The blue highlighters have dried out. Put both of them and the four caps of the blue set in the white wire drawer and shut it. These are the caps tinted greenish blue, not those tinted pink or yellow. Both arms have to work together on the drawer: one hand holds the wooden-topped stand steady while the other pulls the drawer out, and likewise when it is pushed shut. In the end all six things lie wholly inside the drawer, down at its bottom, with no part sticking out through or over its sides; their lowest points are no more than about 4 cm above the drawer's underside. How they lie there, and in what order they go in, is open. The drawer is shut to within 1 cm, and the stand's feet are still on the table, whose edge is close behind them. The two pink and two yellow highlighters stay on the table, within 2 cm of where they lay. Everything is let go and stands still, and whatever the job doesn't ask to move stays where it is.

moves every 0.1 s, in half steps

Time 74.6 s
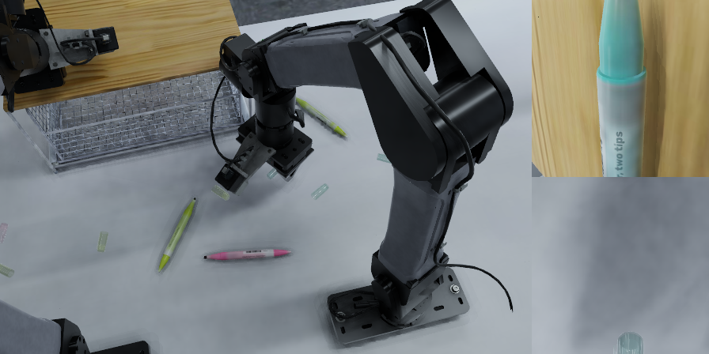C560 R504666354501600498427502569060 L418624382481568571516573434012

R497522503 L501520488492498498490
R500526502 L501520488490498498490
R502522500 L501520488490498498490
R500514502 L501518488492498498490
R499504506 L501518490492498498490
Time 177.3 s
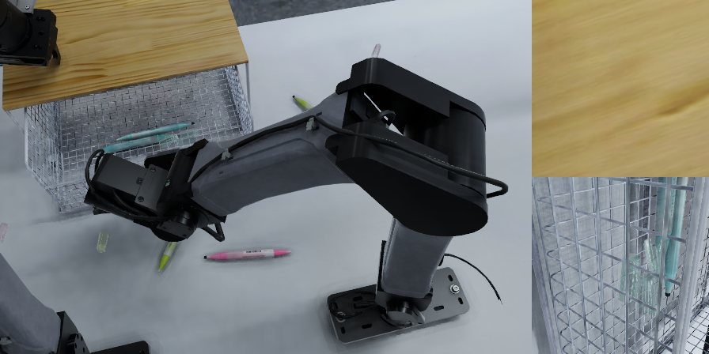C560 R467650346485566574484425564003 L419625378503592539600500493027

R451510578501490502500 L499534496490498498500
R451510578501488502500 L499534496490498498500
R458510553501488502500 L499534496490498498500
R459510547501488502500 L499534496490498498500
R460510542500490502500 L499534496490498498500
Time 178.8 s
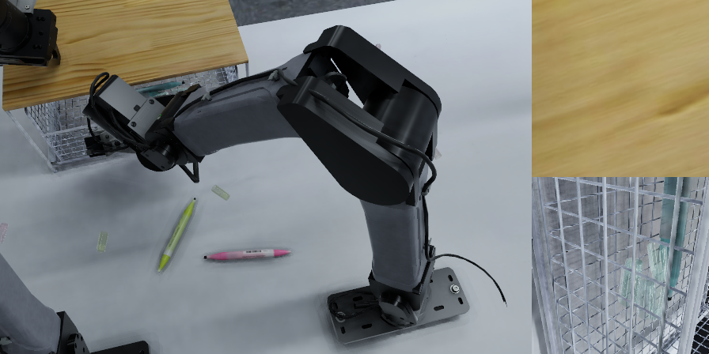C560 R460650369485566573482425564003 L419625378503592539600500493027

R472512513501494504500 L499534496490498498500
R473512508501494504500 L499534496490498498500
R476512506501494504500 L499534496490498498500
R476512506501494504500 L499534496490498498500
R476512506501494504500 L499534496490498498500
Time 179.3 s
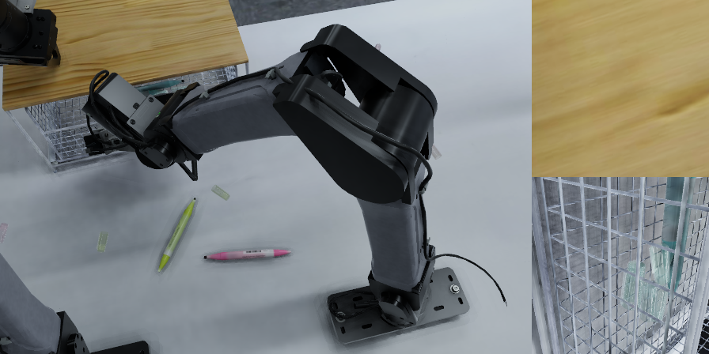C560 R459651369485567573481426564003 L419625378503592539600500493027

R478508507503494505500 L499534496490498498500
R482500506502496507500 L499534496490498498500
R486494507504498507500 L500534494490498498500
R488492505504500507500 L500532494490498498500
R490492506503500505500 L500534494490498498500
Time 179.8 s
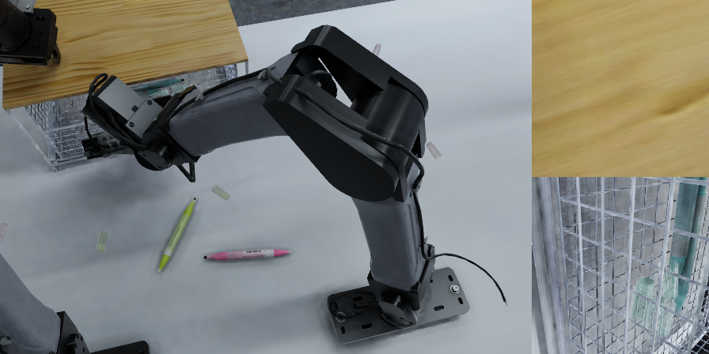C560 R458653370483567572480426564003 L419625379503592540600500493027

R493492504 L500534492488498497500
R495492503 L501534490488498497500
R497494503 L501532490488498497500
R497494503 L501534490488498497500
R509484480 L501504490488498497500
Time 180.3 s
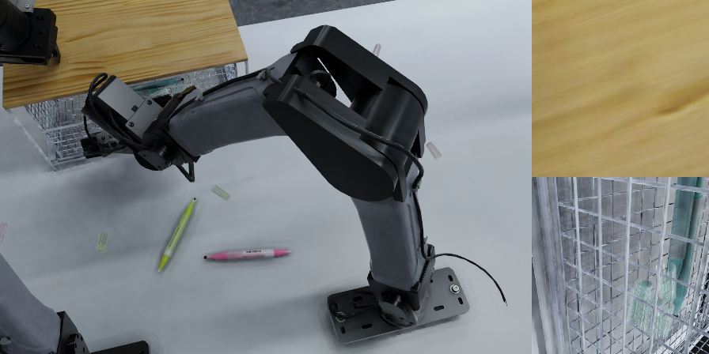C560 R457652370482567572480425564003 L419625379502591540600500493027

R522476456 L501476488488498497500
R551454439501500502540 L496440476488498497523
R581436426502502500540 L491406463492498498523
R596432430500504498528 L482408440496498499512
R595450442498504491508 L480434427
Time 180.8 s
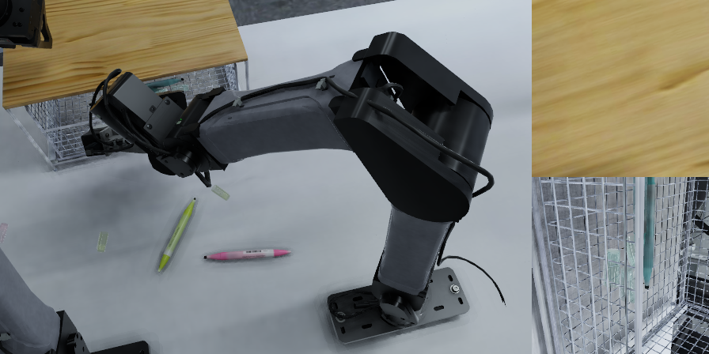C560 R462639363474561575487421560047 L416616376502593537600499495049

R595480452494506484505 L483460419494502499500
R590506455491504477500 L490456427
R576520460490504475500 L498456450504506501500
R571520463491504477500 L502458459506506500500
R569518464491504479500 L501466463504506499500
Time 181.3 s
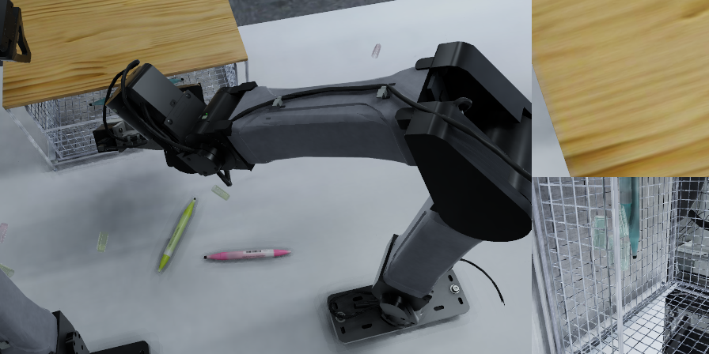C560 R469634360475561575487421560050 L413613367502594534600499496049

R569514464493504480500 L499468463
R567512465492504482500 L499466465504504499500
R564514467492504482500 L503466466506504500500
R562518468493504480500 L503466466506504500500
R562520468493504480500 L502466468506504500500
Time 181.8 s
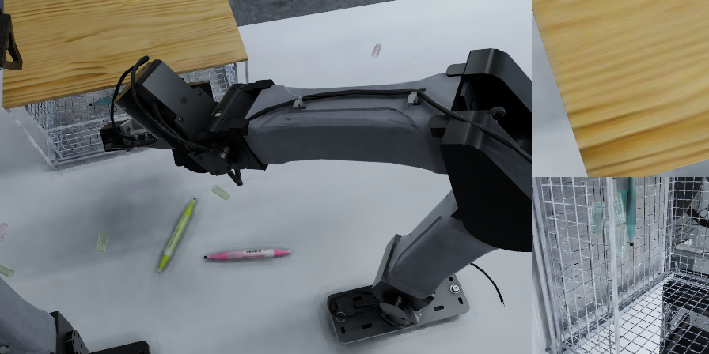C560 R472631359475561575487421560050 L412612363503594533600499496049

R562522468493504480500 L501466471506504500500
R559524470493504480500 L504470476504504499500
R554524473492504482500 L507474479504506499500
R550528474492504482500 L508474484504506501500
R550528474492504482500 L508474485506504501500
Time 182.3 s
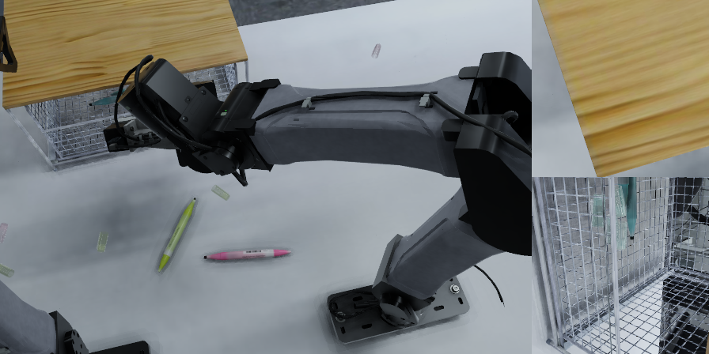C560 R473630358475562575487421560050 L411611361503594533600498496049

R548528473492504482500 L508474485506504500500
R548528473492504482500 L506474485506504500500
R543524478494504482500 L505476487506504500500
R531520483496502484500 L504484491
R523516489495502488500 L503492497
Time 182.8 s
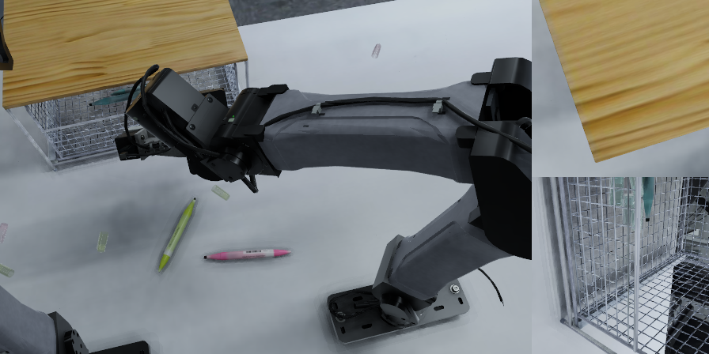C560 R478632356480564574484423562050 L412607359503593536600499494049

R516512494496500491500
R509508496497500495500
R503504497 L499502504
R500500500 L497502503
L497502503
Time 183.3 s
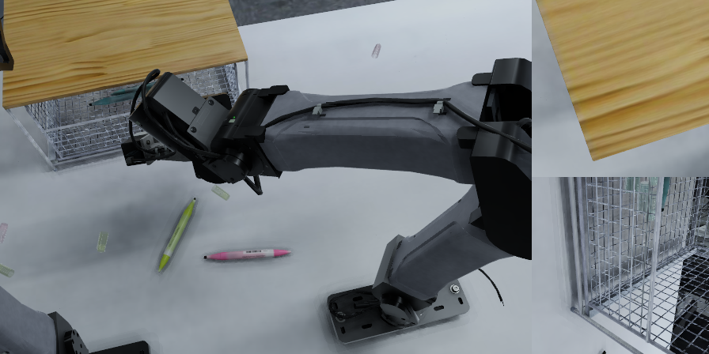C560 R480634355482566573482425563050 L412607359504593536600498494049

L497500503
L499500504
L499502504
hold
L499500504
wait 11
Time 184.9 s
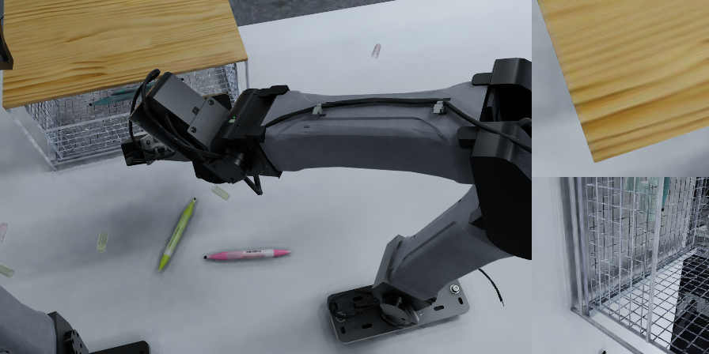C560 R480634355482566573482425563050 L412607359504593536600498494050

hold
hold
hold
hold
hold
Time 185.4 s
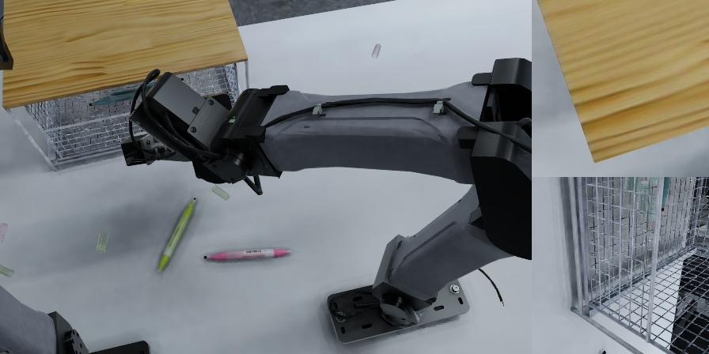C560 R480634355482566573482425563050 L412607359504593536600498494050

done
